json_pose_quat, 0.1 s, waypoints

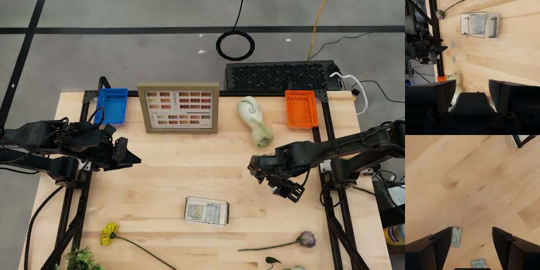R -40 -210 88, -13 14 -98, 60 80 4, 46. L -12 203 255, -4 -75 -66, 2 66 -75, 45. Camera -275 -10 1047, 40 2 -91, 1 -100 -1
{"right": {"position": [-0.040, -0.210, 0.088], "rotation": [0.083, -0.314, -0.945, -0.049], "gripper": 0.046}, "left": {"position": [-0.012, 0.203, 0.255], "rotation": [0.012, -0.018, -0.910, 0.414], "gripper": 0.045}}

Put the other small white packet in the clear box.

{"right": {"position": [-0.028, -0.247, 0.055], "rotation": [0.101, -0.366, -0.924, -0.038], "gripper": 0.047}, "left": {"rotation": [0.010, -0.016, -0.910, 0.413]}}
